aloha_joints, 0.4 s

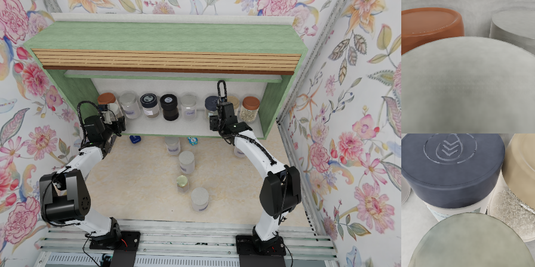R joints 23 101 91 -26 13 9, 488 -134 260, 81 11 -57, 14 -99 0, 68. L joints 12 91 60 16 8 1, 494 386 247, 96 7 -26, 7 -100 1, 79. Camera -116 -58 891, 63 2 -78, 3 -100 0
[0.208, 1.593, 1.050, 0.283, 0.141, 0.023, 0.83, 0.405, 1.758, 1.596, -0.457, 0.222, 0.159, 0.72]

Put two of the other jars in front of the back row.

[0.208, 1.593, 1.050, 0.283, 0.141, 0.023, 1.00, 0.406, 1.761, 1.601, -0.467, 0.227, 0.157, 1.00]
